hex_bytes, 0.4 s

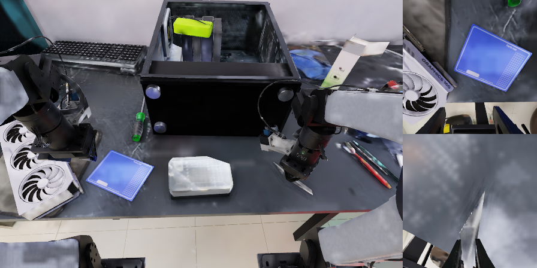R 244 524 290, 0 100 -5, 69 3 72, 17. L -273 436 287, 0 99 12, 100 0 3, 57. Camera 564, 1 77 63, 100 -1 0

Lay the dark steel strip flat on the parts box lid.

80780974C7F580A800FFF800800800800800800609
